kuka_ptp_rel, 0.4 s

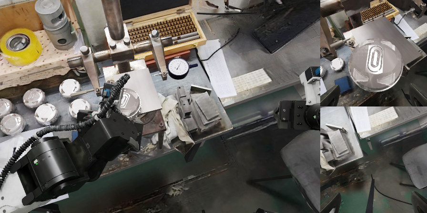R joints -14 78 98 -84 -7 -11, 279 -359 309, 45 1 -89, -2 -100 -3, 94. L joints -58 79 101 -73 -33 -33, 244 97 367, 74 -15 -65, -22 -98 -2, 94. Camera 13 5 924, 43 -1 -91, -1 -100 1

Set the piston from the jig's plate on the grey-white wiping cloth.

L: PTP_REL {A1 2.23, A2 4.55, A3 2.63, A4 0.04, A5 -0.26, A6 -1.78}
